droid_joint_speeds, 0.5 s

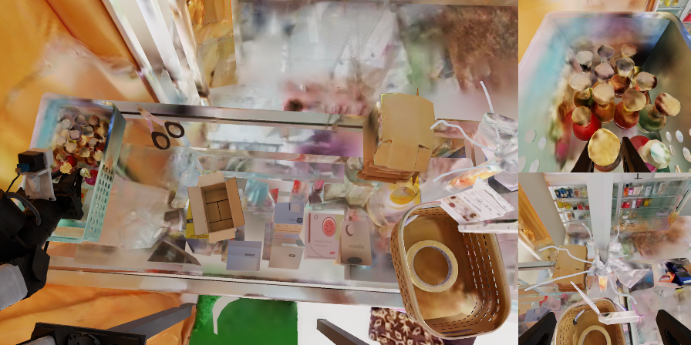R joints -19 50 65 -49 -15 -11, 270 -356 315, 85 -1 -53, 0 -100 1, 95. L joints 26 87 15 38 22 13, 326 401 45, 86 1 -52, 1 -100 0, 27. Camera 164 7 739, 28 3 -96, 11 -99 0

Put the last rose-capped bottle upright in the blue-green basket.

[0.00, 0.00, 0.00, 0.00, 0.00, 0.00, 0.00, 0.04, -0.55, 0.09, -0.67, 0.00, 0.02, 0.71]
